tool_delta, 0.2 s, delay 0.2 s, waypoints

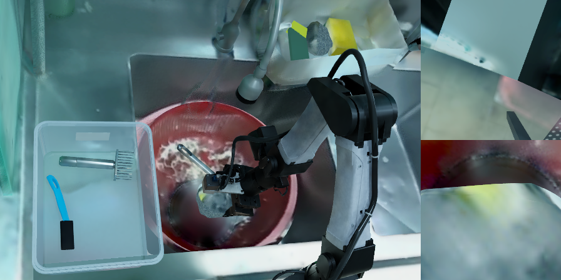R 351 1024 403, -34 94 -4, -12 0 99, 79. L -344 554 34, -19 90 39, 87 -3 49, 92. Camera 1175, 26 85 46, 96 -29 0

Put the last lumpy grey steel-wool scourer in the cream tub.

R476535402481494526496 L500500500500500500501
